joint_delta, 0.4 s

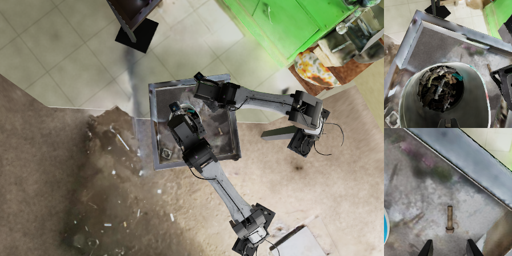R joints 14 113 84 -52 6 31, 396 -150 53, 18 -6 -98, -31 -95 0, 35. L joints -25 117 115 -61 9 5, 438 -6 195, 35 -33 -87, -56 -82 9, 6. Camera 377 57 1426, 3 -5 -100, -87 -49 0

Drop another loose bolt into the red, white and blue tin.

R501501504500500501501 L505498457540514511494
